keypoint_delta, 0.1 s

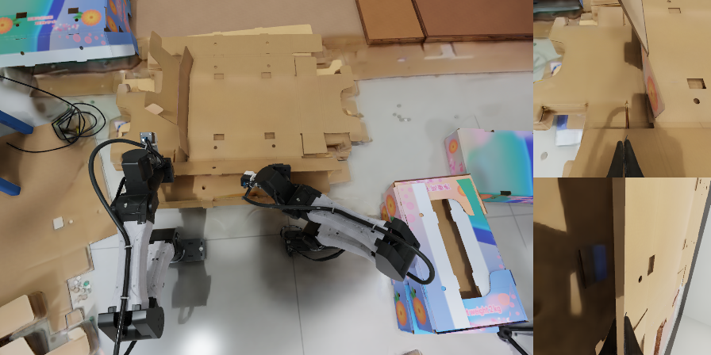R 54 890 381, -11 60 79, -2 -80 60, 3. L -289 815 373, -5 62 79, 100 1 6, 0. Camera 1017, 3 93 36, 100 -3 0

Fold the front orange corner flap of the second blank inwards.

R500500500500496503500503497 L502509509499499501499499501
